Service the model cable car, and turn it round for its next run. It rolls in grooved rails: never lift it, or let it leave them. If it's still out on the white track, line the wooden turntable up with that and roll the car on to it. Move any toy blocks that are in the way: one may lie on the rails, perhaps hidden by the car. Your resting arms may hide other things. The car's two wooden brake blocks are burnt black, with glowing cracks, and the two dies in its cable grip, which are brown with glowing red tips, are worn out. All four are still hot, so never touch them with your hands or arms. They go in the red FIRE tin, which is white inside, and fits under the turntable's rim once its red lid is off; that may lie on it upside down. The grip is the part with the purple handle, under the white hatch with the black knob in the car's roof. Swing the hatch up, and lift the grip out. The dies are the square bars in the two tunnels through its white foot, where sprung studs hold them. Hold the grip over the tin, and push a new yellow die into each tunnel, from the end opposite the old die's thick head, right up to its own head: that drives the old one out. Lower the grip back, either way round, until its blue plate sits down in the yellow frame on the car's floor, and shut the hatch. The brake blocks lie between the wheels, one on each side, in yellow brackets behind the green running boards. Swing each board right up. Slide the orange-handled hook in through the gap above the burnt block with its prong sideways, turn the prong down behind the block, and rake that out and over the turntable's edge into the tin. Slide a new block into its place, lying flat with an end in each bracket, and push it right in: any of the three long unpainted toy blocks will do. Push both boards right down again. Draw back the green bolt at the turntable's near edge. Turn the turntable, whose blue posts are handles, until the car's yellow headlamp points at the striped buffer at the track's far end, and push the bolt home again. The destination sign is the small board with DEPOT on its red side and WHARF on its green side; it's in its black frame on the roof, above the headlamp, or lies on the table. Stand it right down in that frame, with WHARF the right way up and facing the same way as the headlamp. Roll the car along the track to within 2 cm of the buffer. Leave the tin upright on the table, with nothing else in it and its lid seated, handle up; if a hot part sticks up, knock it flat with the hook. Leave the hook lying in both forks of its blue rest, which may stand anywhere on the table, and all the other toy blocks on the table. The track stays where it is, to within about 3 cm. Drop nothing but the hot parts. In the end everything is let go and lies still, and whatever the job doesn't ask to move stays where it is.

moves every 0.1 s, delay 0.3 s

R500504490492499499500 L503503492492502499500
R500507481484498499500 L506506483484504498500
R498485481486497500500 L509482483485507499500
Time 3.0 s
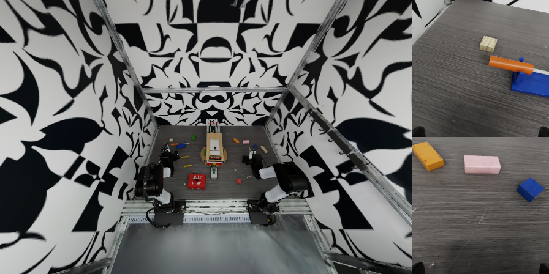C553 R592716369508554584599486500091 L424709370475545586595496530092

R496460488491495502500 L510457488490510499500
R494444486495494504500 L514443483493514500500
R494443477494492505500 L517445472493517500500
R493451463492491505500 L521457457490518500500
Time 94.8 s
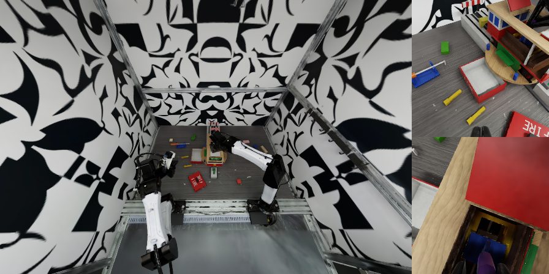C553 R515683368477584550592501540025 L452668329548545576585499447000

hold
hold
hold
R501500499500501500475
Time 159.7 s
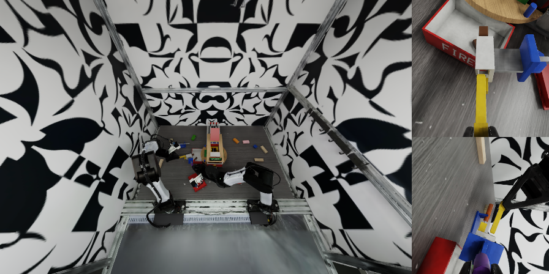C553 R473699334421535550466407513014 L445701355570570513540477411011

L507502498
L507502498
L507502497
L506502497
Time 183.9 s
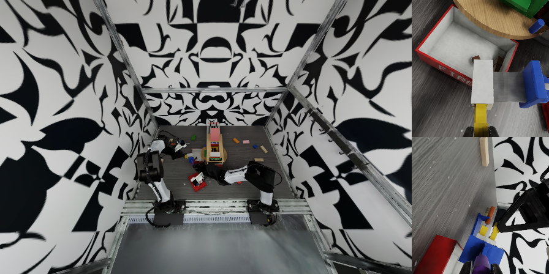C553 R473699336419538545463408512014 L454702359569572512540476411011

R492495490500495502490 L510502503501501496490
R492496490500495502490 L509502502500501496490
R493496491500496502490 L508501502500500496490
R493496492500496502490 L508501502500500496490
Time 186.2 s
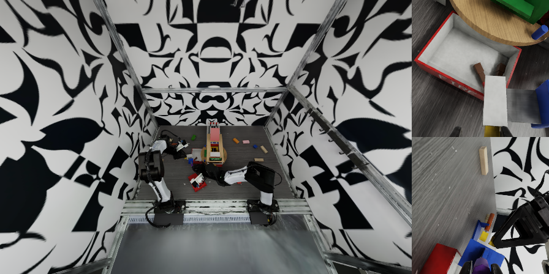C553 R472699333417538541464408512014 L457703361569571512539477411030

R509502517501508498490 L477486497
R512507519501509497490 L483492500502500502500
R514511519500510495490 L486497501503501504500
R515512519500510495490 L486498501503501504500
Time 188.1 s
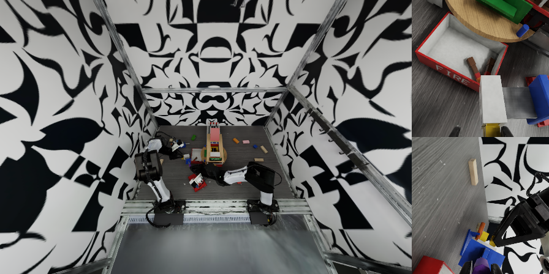C553 R469695331413533537467406508014 L452699358574567510537473411031

R506509504498503497490 L502498496
R501502503 L512496487495503496500
R499497502 L514496485494503495500
R499496502 L513496486494502495500
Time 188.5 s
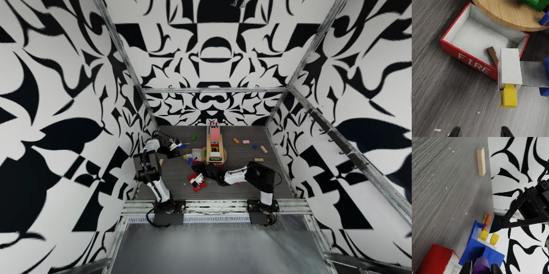C553 R472698333417537542464407510014 L445700362568571517542482411031

R499496501 L512496489495501496500
R498496501 L509496492496501496500
R498496500 L506497494498500497500
R498496500 L503497497499499497500
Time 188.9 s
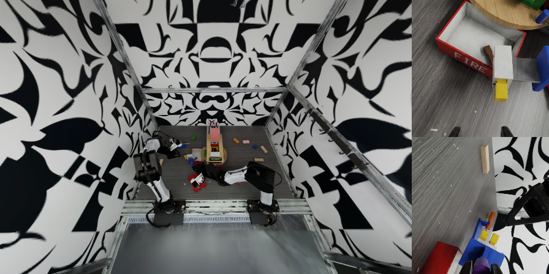C553 R472699333418538543463408512014 L446700360568572514540480411031

R498496500 L502498499
R498497500
R498497500
R498497500
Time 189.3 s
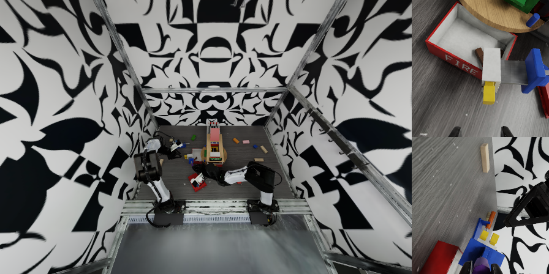C553 R473699334418538543463408512014 L448699358570570512539476411031

R498496501
R498497500
R498497500
R498497501 L499500500
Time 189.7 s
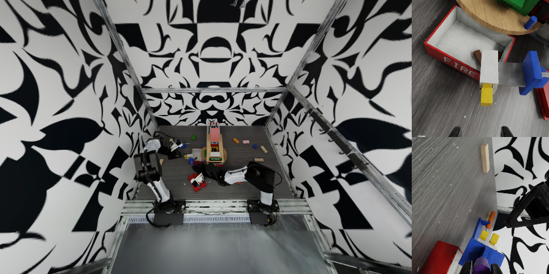C553 R473699334418538543463408512014 L449699358571569512539476411031

R498497501 L498500500
R499497500 L498500499
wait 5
L498501500500501501469
L498501500501502502469
L503507500501505502489
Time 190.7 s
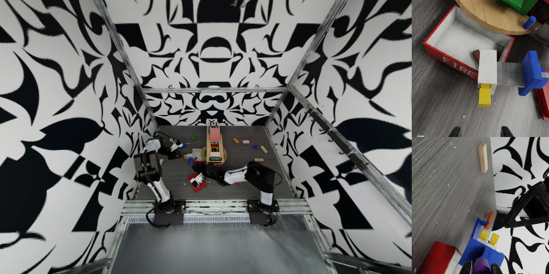C553 R472699334418538543464408512014 L449699358571569512539476411031

L509512500500508502500
L511512501500507502500
L512513502499505502500
L509512503499503502500
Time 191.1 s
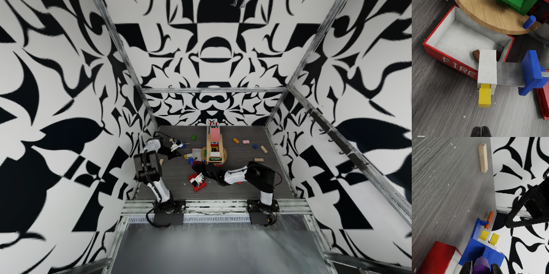C553 R472699334418538543464408512014 L449699358571569512538477410000

L508513503498502502500
L507513502497501501500
L507512502497501501500
L506512501497501501500
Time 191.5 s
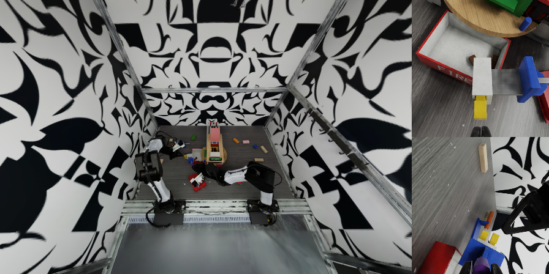C553 R472699334418538543464408512014 L452700358571570510534479408000

L506512501497501501500
L506512501497501501500
L505511500497500501500
L503511500497500501500
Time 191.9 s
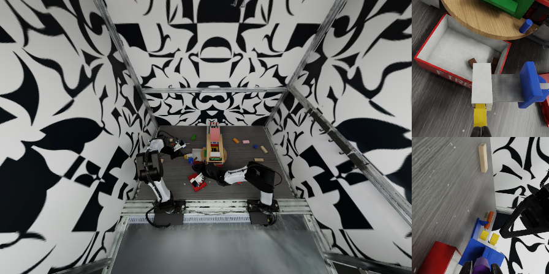C553 R472699334418538543464408512014 L454700359571570510533479408000

L502510500497500501500
L502509500497501501500
L502509500497501501500
L502509500497501501500
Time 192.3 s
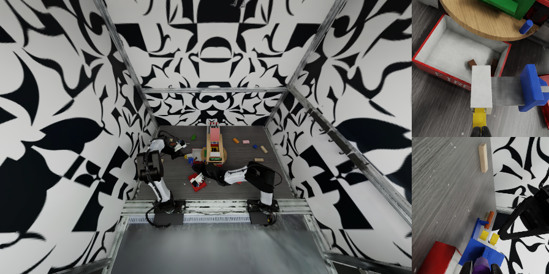C553 R472699334418538543464408512014 L455701359571570510533479408000

L501508500
R499497500 L500505500
R498495501 L499502500
R498495501
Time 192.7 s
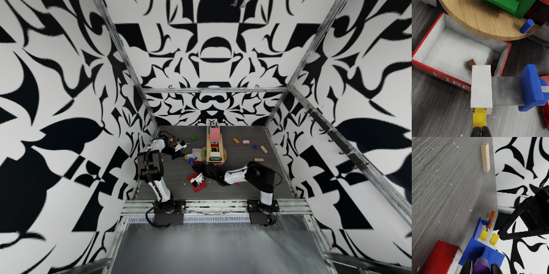C553 R473700334419539543463408513014 L455702359571570508533477408000

R498495500
R498495500
R498495500
R498495501
R498495500
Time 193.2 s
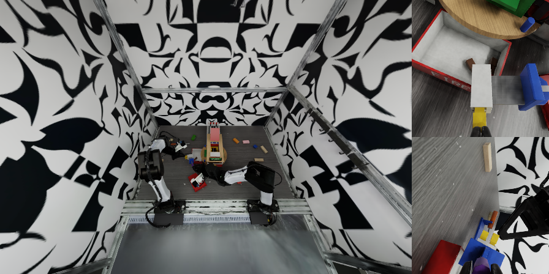C553 R473700334419540543462408513014 L455703359571570507533477408000

R498495500
R496494497502498502490 L501500501
R494492494502497503490 L502501501
R493492494502496503490 L503501501
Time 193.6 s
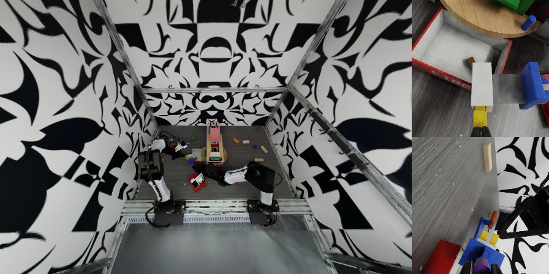C553 R473700334419540543462408513014 L455703359570571507533477408000

R493491494502496504490 L504501501500500499500
R493490494502496504490 L504501501
R493491494501496503490 L503501501
R493491494501497503490 L503501501
R493491494502496503490 L503501501
R493491494502496503490 L503501501
